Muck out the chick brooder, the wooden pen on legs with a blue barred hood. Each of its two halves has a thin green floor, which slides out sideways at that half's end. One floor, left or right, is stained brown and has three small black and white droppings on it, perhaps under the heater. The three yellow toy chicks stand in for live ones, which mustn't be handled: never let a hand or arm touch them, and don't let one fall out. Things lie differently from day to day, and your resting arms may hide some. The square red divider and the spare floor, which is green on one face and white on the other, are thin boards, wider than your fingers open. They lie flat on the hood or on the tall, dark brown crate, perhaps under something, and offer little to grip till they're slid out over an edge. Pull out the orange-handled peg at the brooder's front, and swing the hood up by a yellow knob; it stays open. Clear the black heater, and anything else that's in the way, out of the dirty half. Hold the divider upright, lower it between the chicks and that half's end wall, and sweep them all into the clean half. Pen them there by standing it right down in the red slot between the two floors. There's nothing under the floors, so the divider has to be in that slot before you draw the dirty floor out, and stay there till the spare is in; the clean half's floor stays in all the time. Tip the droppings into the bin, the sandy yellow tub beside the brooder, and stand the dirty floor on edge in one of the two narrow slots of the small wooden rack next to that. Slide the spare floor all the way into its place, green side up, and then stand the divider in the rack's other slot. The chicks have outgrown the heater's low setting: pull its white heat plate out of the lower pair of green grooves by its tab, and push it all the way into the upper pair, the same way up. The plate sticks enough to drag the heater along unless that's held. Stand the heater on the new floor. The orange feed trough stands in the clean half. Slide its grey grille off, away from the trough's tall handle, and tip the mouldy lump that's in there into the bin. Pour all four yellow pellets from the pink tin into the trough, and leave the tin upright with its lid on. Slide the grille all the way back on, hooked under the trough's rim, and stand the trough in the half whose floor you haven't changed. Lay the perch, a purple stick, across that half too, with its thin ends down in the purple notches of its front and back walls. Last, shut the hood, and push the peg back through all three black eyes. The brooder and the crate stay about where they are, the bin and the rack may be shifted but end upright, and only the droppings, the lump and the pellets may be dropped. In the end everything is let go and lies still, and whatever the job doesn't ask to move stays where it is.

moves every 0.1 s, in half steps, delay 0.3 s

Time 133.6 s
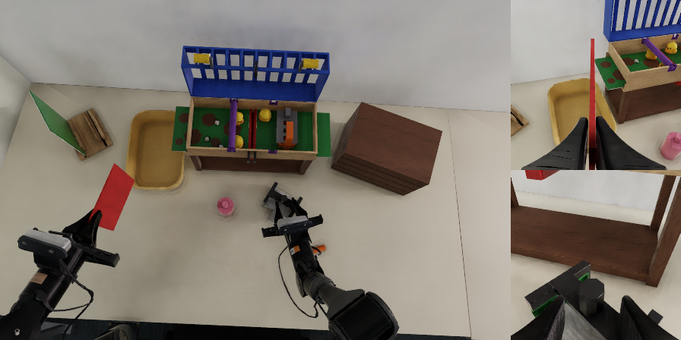C574 R531732292477538590597502524040 L429668276525542587596500472004

R474454499507492516487
R452440503504484530487
R438420503500478540493
R432406504500474544500
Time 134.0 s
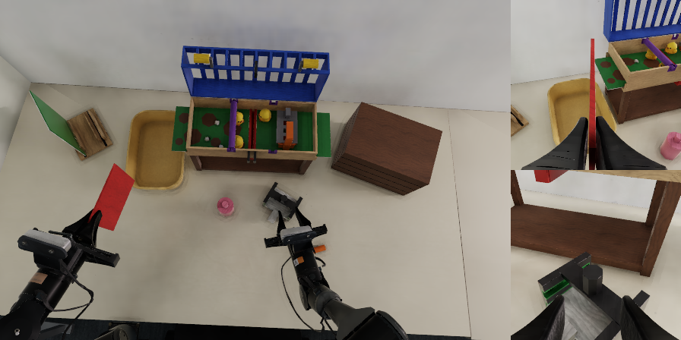C574 R532729287477538590597502524037 L429668276525542587596500472004

R440380503500474544500
R452360501498476542500
R484346505502486530500
R512340507503494520500
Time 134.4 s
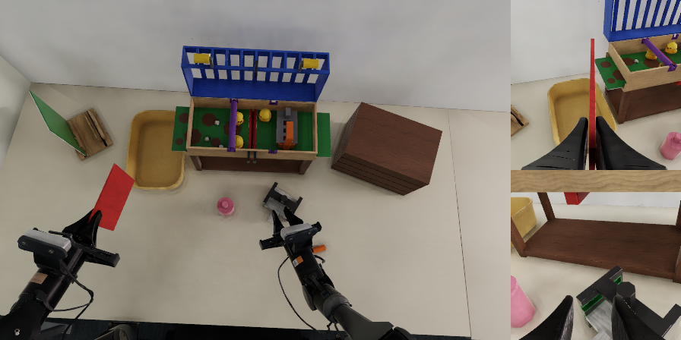C574 R524721286461537585592522533027 L429668276525542587596500472004

R524346531502504506500
R523352553500512496500
R498388568497510490500
R476422571493506488500
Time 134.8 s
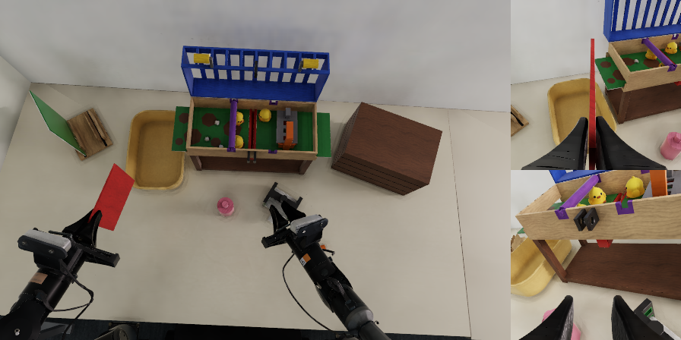C574 R522701287451534580585537536027 L429668276525542587596500472004

R460448574491504488500
R467468552496502492500
R458478546496500492500
R447482551496500492500
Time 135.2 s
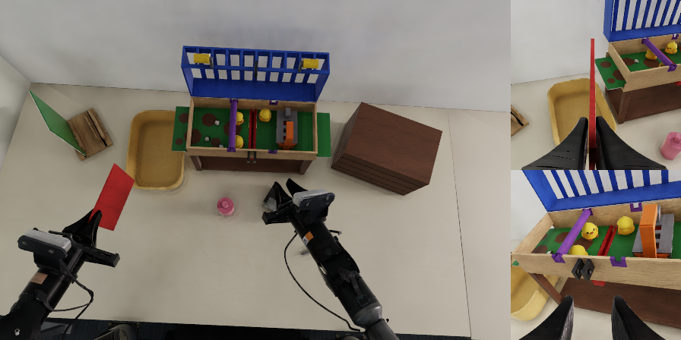C574 R522687298457541581589535529027 L429668276525542587596500472004

R433484562493500490500
R450480547498500494500
R450486545498500492500
R443490549495502490500
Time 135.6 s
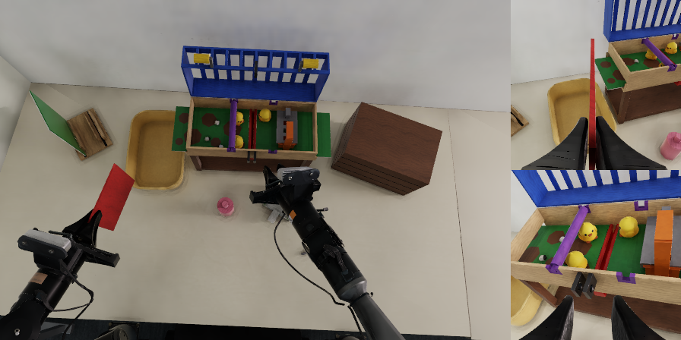C574 R515688308462552577592531524027 L429668276525542587596500472004

R435494560493504488500
R450490543498502492500
R460490540500508492500
R466486542504512492500
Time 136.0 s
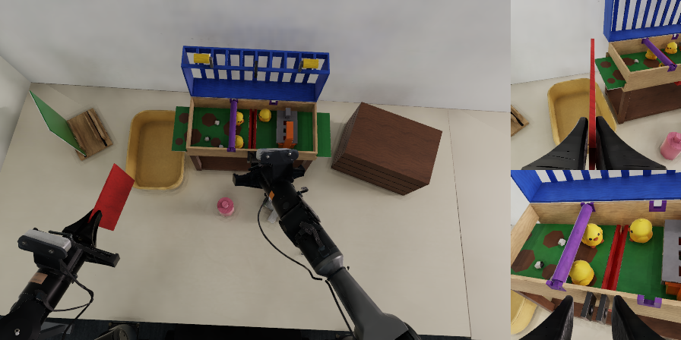C574 R508691315467558574594527521027 L429668276525542587596500472004

R468484544506514494500
R472484538506512494500
R476482529506510496500
R483476527508510498500
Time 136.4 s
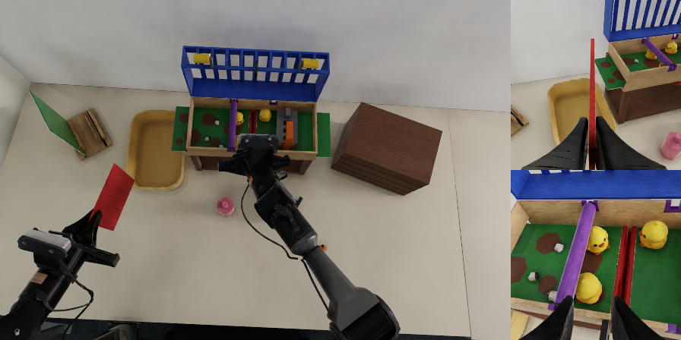C574 R502695322477564573597521513027 L429668276525542587596500472004

R487470525512512497500
R491468525512512499500
R493468524514512499500
R491468523514510499500
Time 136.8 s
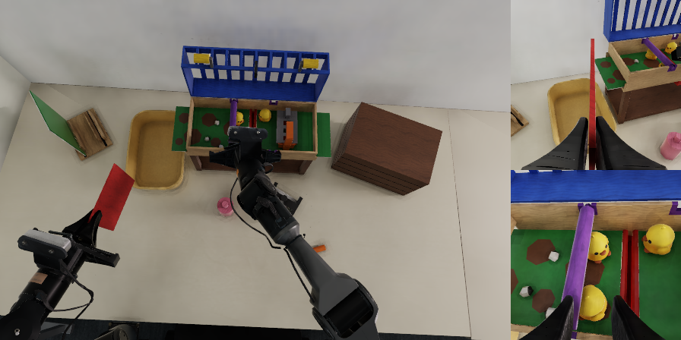C574 R499697326483566573598517507027 L429668276525542587596500472004

R491468523514510499500
R491468517512508501500
R493466510510502501500
R490466505508498504500
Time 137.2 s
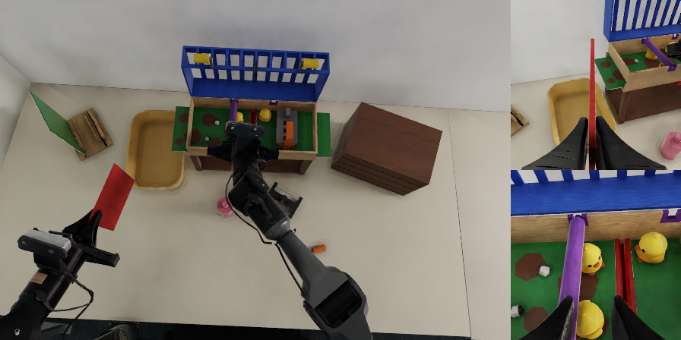C574 R500698329491564576599515499027 L429668276525542587596500472004

R488464505508498504500
R488466503508496502500
R488466503508496502500
R490474503508496502500
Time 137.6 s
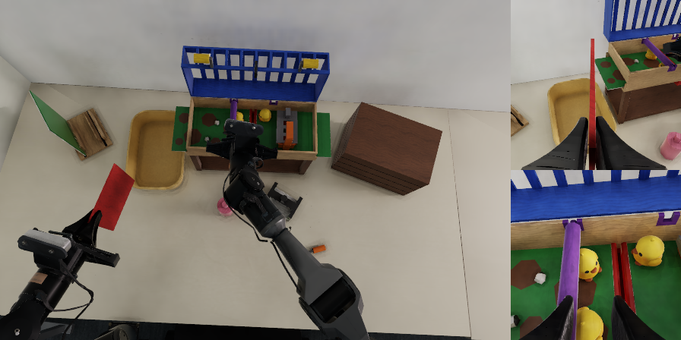C574 R500698330494564577599514495027 L429668276525542587596500472004

R494478500506498502500
R496484500
R496486502
R498488502
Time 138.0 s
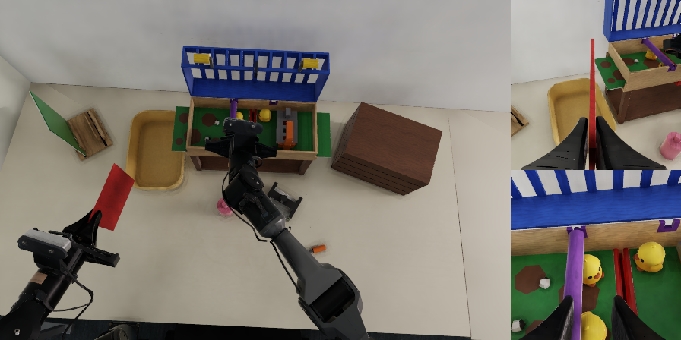C574 R499696331494562578599515496027 L429668276525542587596500472004

R498490500
R498494500
hold
hold
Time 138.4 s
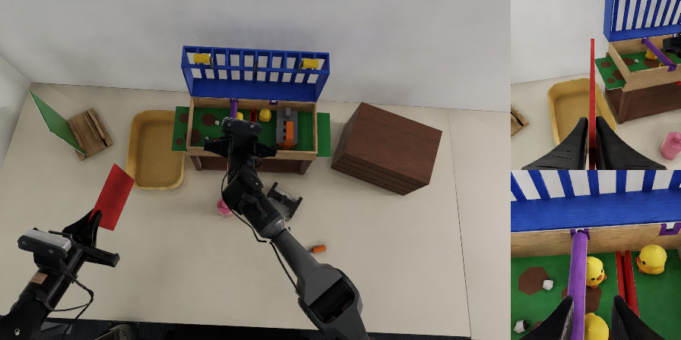C574 R499695331493561579599515497027 L429668276525542587596500472004

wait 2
R493512512
R487520521
R485526523
R487536521
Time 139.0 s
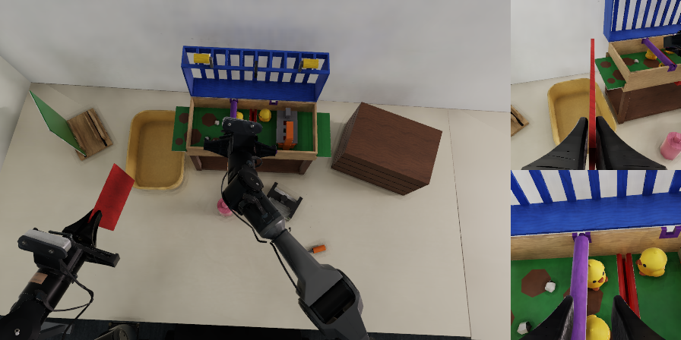C574 R498693331493560579599516497027 L429668276525542587596500472004

R491538519
R493536516
R497534514
R499532512494500498500
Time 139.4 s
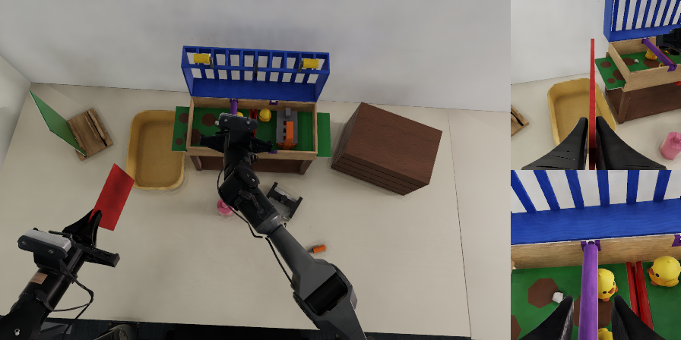C574 R496695335492559581599517498027 L429668276525542587596500472004

R501532512494502496500
R503534514494502496500
R507530512494502496500
R508528506494502496500
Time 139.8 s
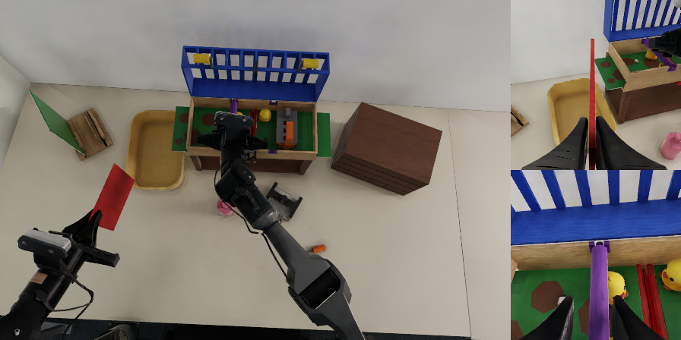C574 R493697337490558581598517499027 L429668276525542587596500472004

R512524503494504496500
R512524503494504496500
R512524503494504496500
R512524503494504496500
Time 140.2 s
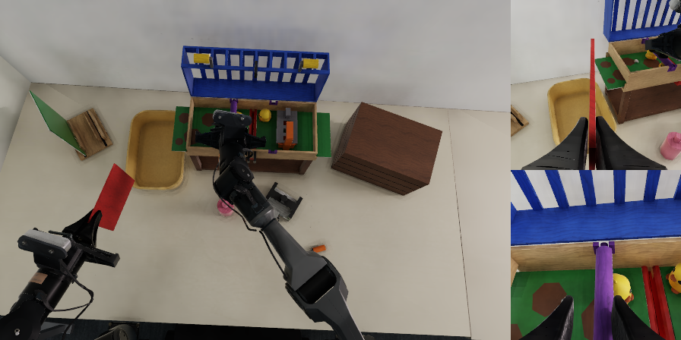C574 R492698338490558581599517500027 L429668276525542587596500472004

R510520501494502498500
R506518500
R502508500
hold
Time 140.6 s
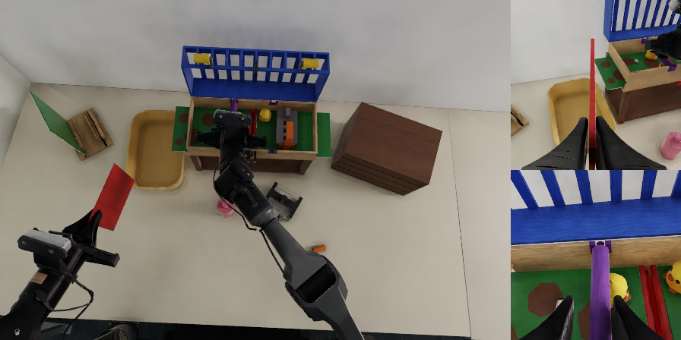C574 R493700338492560580599516498027 L429668276525542587596500472004

hold
hold
hold
hold
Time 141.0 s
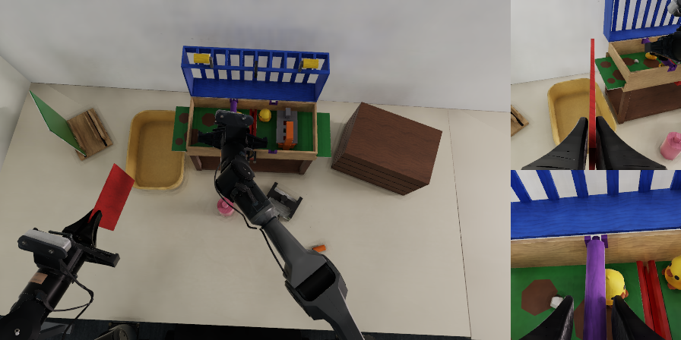C574 R494701338492561579599516498027 L429668276525542587596500472004

R502502500
R502504502
R502502502500500500473
R500496502502500500473
R500496502502500500484
R498496500502500500484
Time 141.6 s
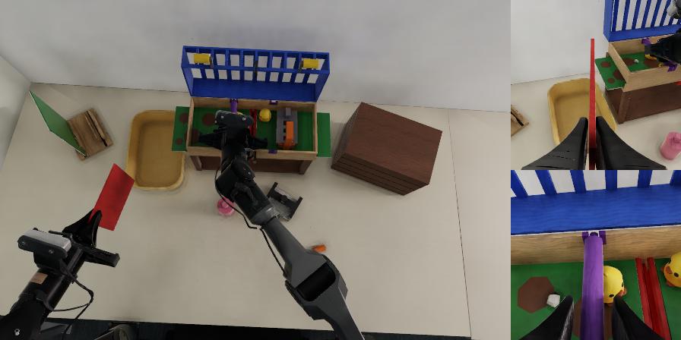C574 R494702338492561579599515498022 L429668276525542587596500472004

R498496500502500500484
R498478500
R498462500
R500466500
R498470498
R498472498
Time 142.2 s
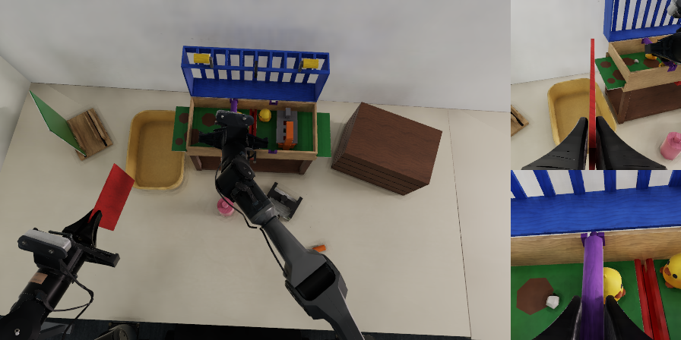C574 R494701338493562578599515497016 L429668276525542587596500472004

R498472500
R505462488
R513450475504500504490
R518444465
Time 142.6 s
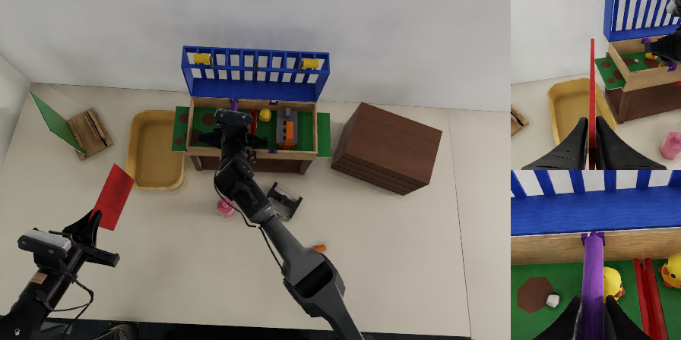C574 R494701338494563578599514497016 L429668276525542587596500472004

R524438455
R524442461
R516458471
R527458452500488498490
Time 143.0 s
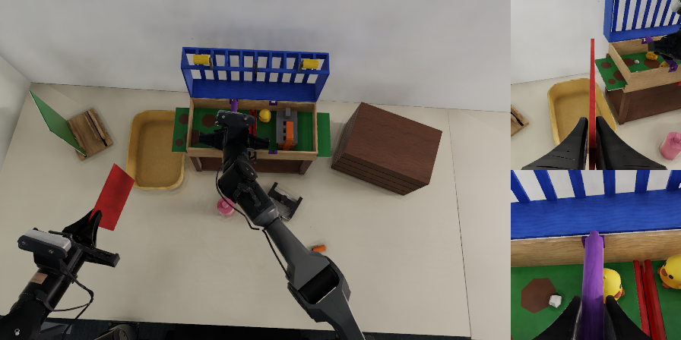C574 R495698337491561578599516499016 L429668276525542587596500472004

R548452427498474498490
R554448419500472500490
R552444427506476504490
R546454431506478504490
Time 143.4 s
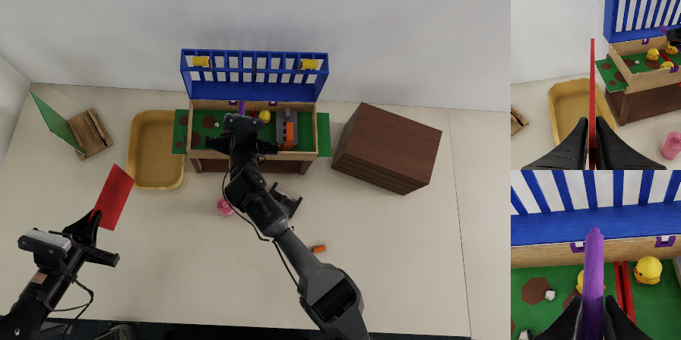C574 R501691329491562578599514500016 L429668276525542587596500472004

R529474450504484504490
R531486450504486504490
R541492446506488504490
R551494439506486504490
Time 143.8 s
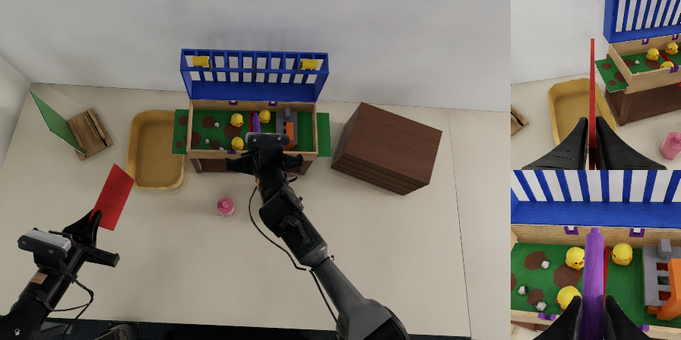C574 R510682317481561577598514512016 L429668276525542587596500472004

R538492456506490504490
R542498462508492506490
R550510461508494504490
R562518457510494503490
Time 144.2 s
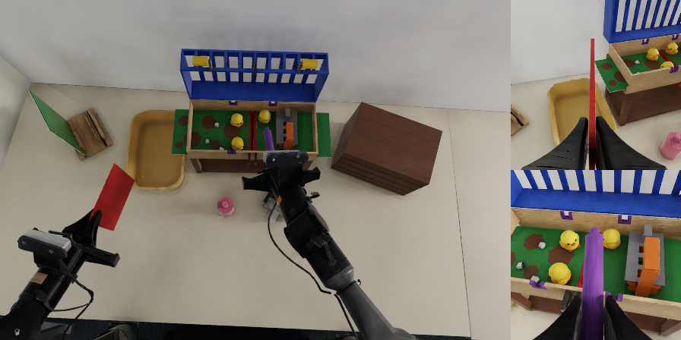C574 R518681309476560576597515519016 L429668276525542587596500472004

R546512467508496504490
R547514473510498503490
R553520475512502503490
R565528472512502503490
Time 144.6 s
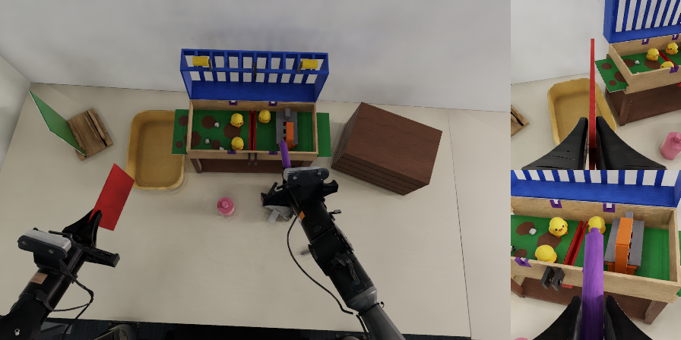C574 R528684302474558577597514522016 L429668276525542587596500472004

R549520479510502503490
R549518477512502501490
R551522471514504501490
R560528467514506501490
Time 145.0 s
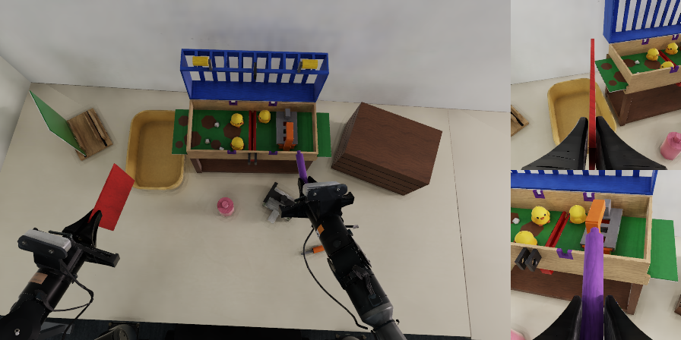C574 R537688297475555580597514521016 L429668276525542587596500472004

R545520476512504501490
R543522472512506501490
R546526465512506501490
R556534459514508499490
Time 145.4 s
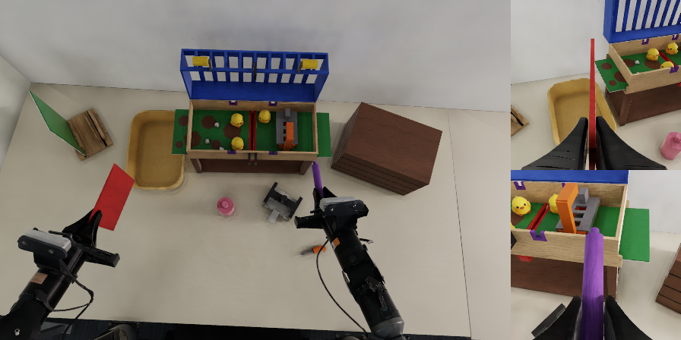C574 R547693293477551583597512519016 L429668276525542587596500472004

R540524470510506501490
R537532476508506502490
R537544480506506500490
R543558478506508500490
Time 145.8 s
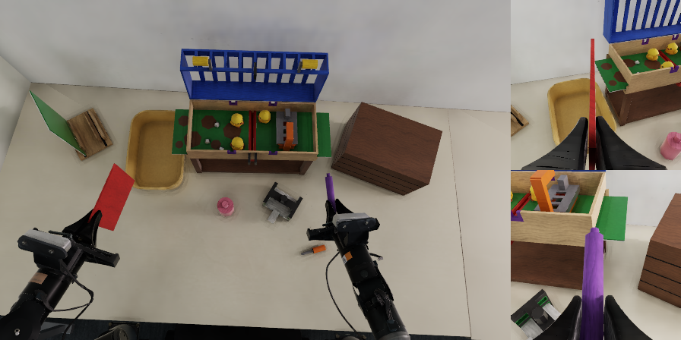C574 R555699287481547586598510516016 L429668276525542587596500472004

R531544484504506498490
R526554497498506498490
R524566507494506498490
R529582512490506499490
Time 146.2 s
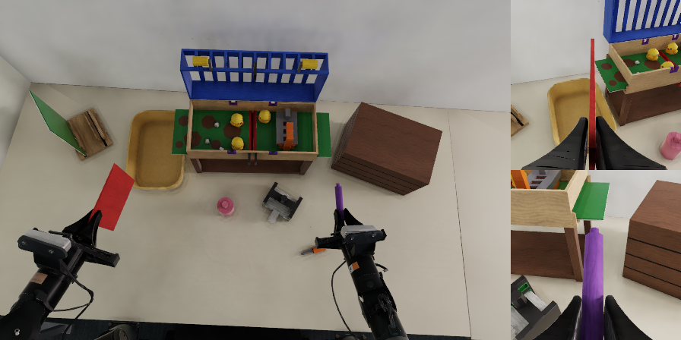C574 R562706283484545588599509513016 L429668276525542587596500472004

R521562509492506498490
R521562509492506498490
R523570511490506497490
R527580511488506497490
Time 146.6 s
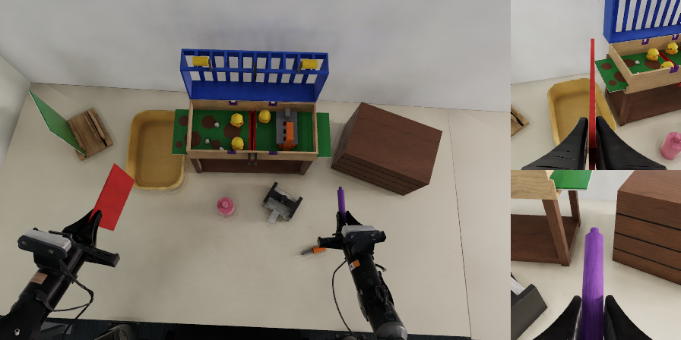C574 R566717283488550586599508510016 L429668276525542587596500472004

R520564507492506498490
R520554505494506498490
R520546503496506496490
R520544499494506496490
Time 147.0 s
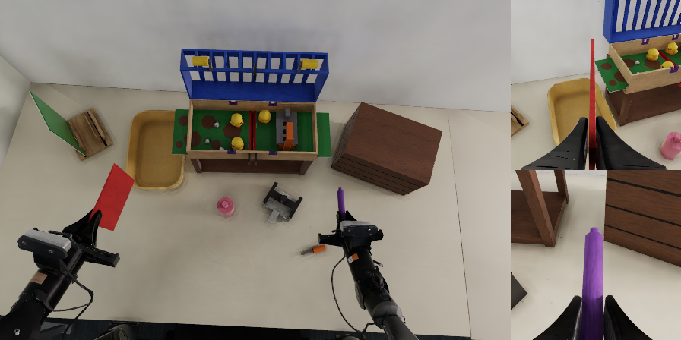C574 R569730285491556582600506507016 L429668276525542587596500472004

R518536499496506496490
R516530497496506498490
R514524499
R512522499498504498490
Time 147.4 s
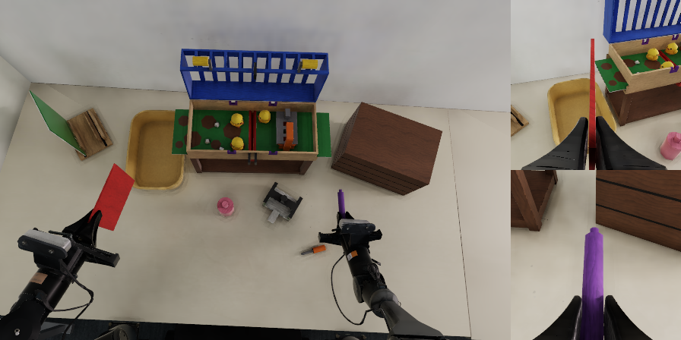C574 R571736285493559580600504506016 L429668276525542587596500472004

R510520499
R510520499498504498490
R512518499
R510514499
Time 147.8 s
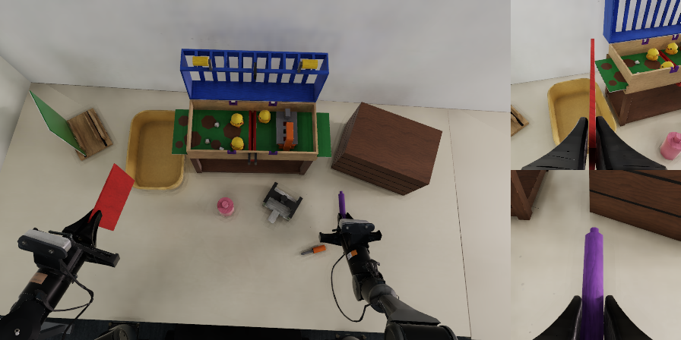C574 R573740285495561579600503504016 L429668276525542587596500472004

R508506502
R506502502
R504502502
R504502502
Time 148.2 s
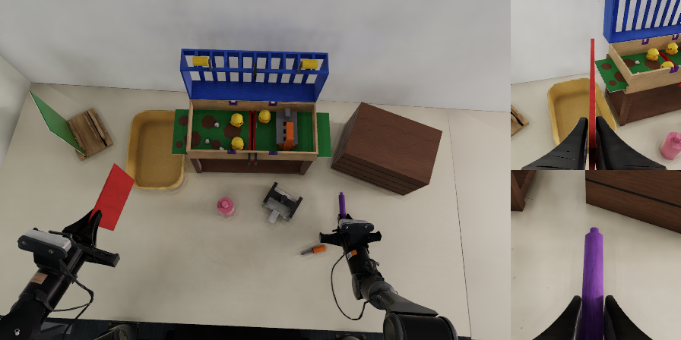C574 R574742285496562578600502504016 L429668276525542587596500472004

R504502502
hold
R502510500
R502518498
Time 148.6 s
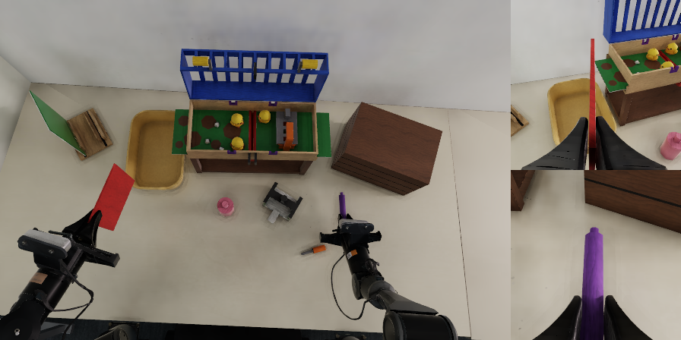C574 R574742285496562578600502503016 L429668276526542587596500472004

R502522498
R500520498
R500518496
R500518496
